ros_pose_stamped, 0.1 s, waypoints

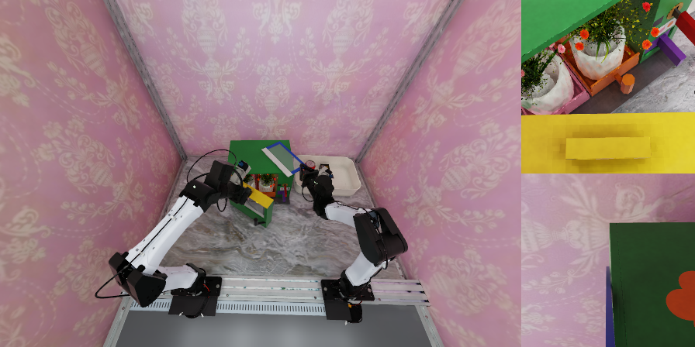R 480 -147 232, 95 30 -1, -1 0 -100, 4. L 313 125 279, 57 -39 -72, -56 -83 1, 78. Camera -100 40 889, 63 2 -78, 2 -100 0
right_pose: {position: {x: 0.4799, y: -0.1469, z: 0.2322}, orientation: {x: -0.572, y: 0.423, z: -0.415, w: 0.567}}
right_gripper: {position: 0.0038}
left_pose: {position: {x: 0.3127, y: 0.1253, z: 0.2788}, orientation: {x: 0.887, y: -0.273, z: 0.354, w: 0.112}}
left_gripper: {position: 0.0778}

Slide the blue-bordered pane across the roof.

right_pose: {position: {x: 0.4685, y: -0.1508, z: 0.2323}, orientation: {x: -0.552, y: 0.450, z: -0.445, w: 0.542}}
right_gripper: {position: 0.0000}
left_pose: {position: {x: 0.3128, y: 0.1258, z: 0.2789}, orientation: {x: 0.886, y: -0.270, z: 0.360, w: 0.110}}
left_gripper: {position: 0.0782}
